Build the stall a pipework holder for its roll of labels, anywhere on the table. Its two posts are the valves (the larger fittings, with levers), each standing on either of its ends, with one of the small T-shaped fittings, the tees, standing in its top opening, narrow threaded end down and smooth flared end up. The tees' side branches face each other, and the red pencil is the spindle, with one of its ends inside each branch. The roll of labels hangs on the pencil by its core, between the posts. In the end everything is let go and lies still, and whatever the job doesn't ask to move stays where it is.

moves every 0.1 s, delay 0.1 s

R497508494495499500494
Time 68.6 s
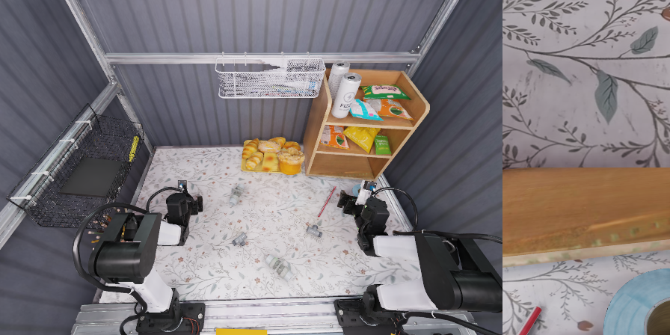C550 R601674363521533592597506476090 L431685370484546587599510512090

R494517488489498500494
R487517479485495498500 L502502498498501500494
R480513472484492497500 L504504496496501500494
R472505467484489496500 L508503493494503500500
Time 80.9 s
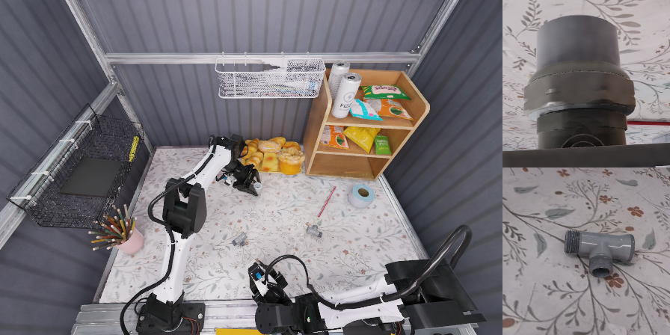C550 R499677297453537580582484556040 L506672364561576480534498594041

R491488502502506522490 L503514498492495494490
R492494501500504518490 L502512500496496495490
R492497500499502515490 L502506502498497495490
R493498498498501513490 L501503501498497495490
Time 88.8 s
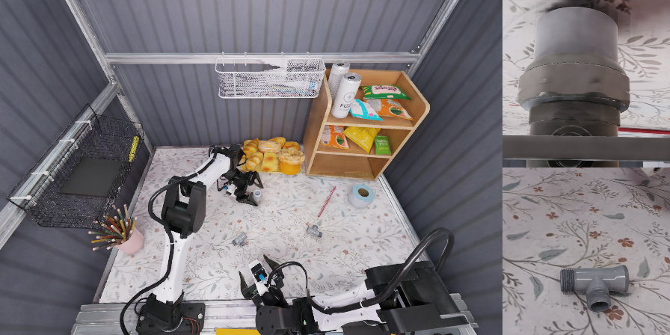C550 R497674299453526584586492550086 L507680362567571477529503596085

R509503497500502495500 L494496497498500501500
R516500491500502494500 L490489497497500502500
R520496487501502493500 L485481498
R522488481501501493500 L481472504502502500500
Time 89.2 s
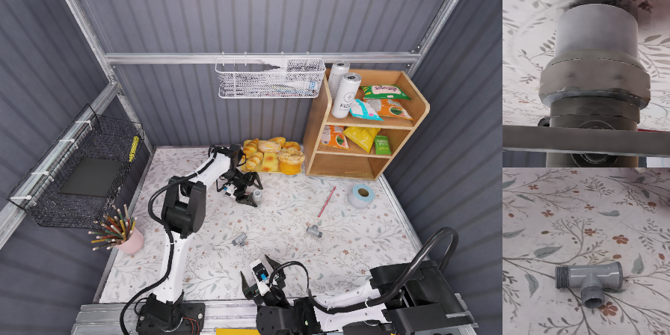C550 R500673297454528584586492550086 L506678361566571475529507595085

R523483480501500493500 L477468507506504500500
R524484486498498492500 L477469504511509501500
R523485491494495491500 L477474498514514503500
R528490502491494488492 L480483486516519506493
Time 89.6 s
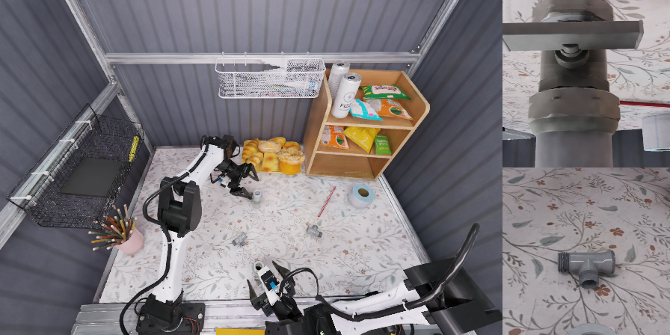C550 R506666292452531582585491553086 L501668364566572478534497594085

R531496508488491484492 L482486480519522508493
R534502513487490481500 L484489476521524509500
R536508513487488478500 L485493474521526510500
R535514510487485477500 L487499475520528510500
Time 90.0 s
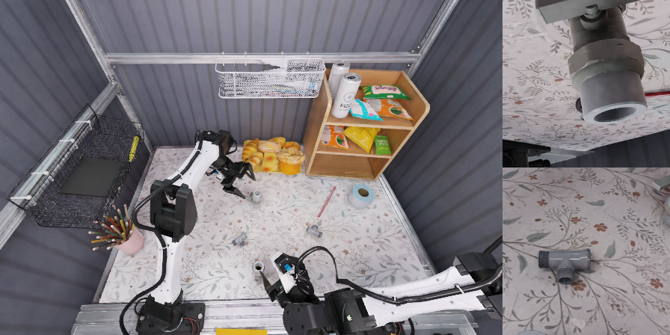C550 R515659297450543575582496558079 L496661358558579481553482583078

R534515507487483476500 L488503477520529511500
R533515506487482477500 L487506478520529511500
R531513505486481479500 L487505478520529511500
R528509505486481481500 L487504480520530510500
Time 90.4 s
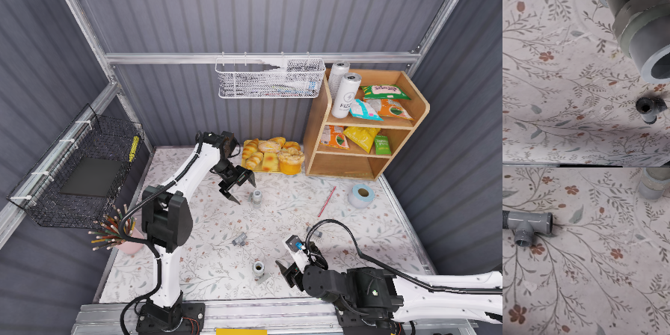C550 R527660304451559565576491565079 L494660350546587481574474562078

R525503504486481484500 L488505483521530510500
R524501504487481485500 L488508484521531510500
R524502505487481486500 L487510485520531511500
R526504506487481486500 L488511486520532511500
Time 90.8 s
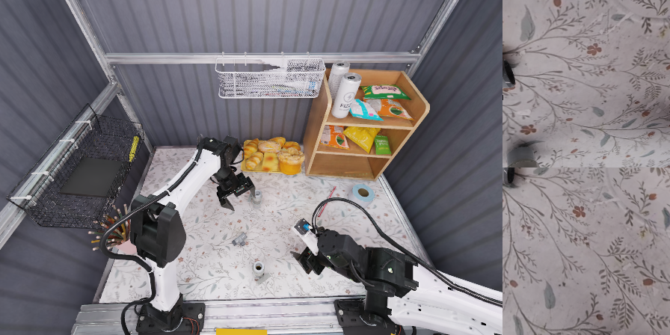C550 R537660311456572554570490571079 L491659341535593485590472534078

R526505507486482486500 L488512488520532511500
R526506507486482487500 L488514488519532511500
R526509507485483487500 L489514489519532511500
R526510506485483488500 L489516490519532512500
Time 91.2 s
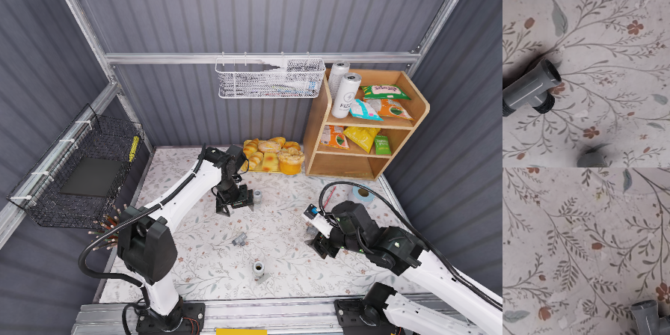C550 R549661319463582543565490575079 L489661334524597490597476501078

R525510506485483489500 L489516491518532512500
R523508507485484491500 L490517491517531512500
R522508509484485493500 L491517491517530511500
R519508507484488494500 L492517492515527511500
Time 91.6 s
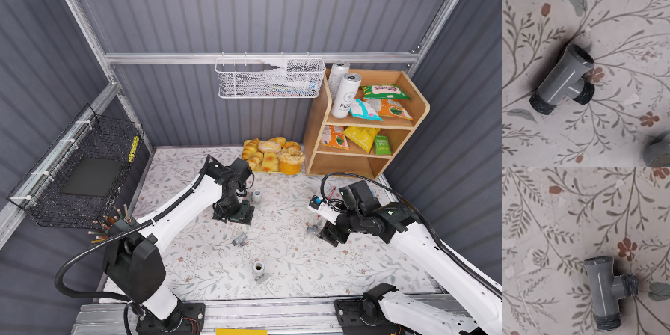C550 R559665325470590531560492580079 L487664327514599497595486473078

R518509505484490495500 L493515495514525510500
R511507498486491497500 L495512501512519508500
R507505494488491498500 L495510505510515507500
R501502490491493500500 L497508509508509505500
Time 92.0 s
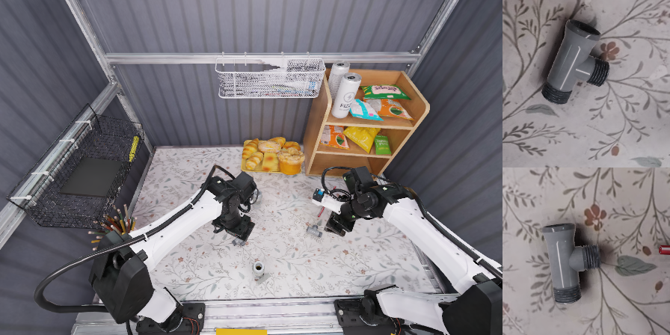C550 R566668331476595520555497583079 L485667321507600504586495450078

R497500489492494501500 L498506510506506504500
R496500489493496502500 L498506509505504503500
R495500490493497502500 L498505508504503503500
R495500490493497502500 L498505508504502503500
